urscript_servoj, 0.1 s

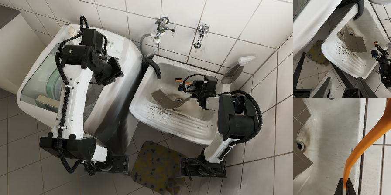R joints -3 105 42 26 -14 -85, 446 -214 342, 80 20 -57, 60 -12 79, 5. L joints -3 86 105 -85 17 -32, 305 164 598, 37 -31 -88, 35 -83 44, 39. Camera -82 22 1140, 47 3 -88, 4 -100 -1
servoj([-0.0569, 1.8253, 0.7329, 0.4607, -0.2462, -1.4841]) # right
rq_move(242) # right
servoj([-0.0600, 1.5000, 1.8296, -1.4880, 0.2938, -0.5623]) # left
rq_move(148) # left

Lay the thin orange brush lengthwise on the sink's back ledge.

servoj([-0.0501, 1.8065, 0.8285, 0.3263, -0.1205, -1.5368]) # right
rq_move(255) # right
servoj([-0.0067, 1.3721, 1.7928, -1.4678, 0.1823, -0.4615]) # left
rq_move(145) # left
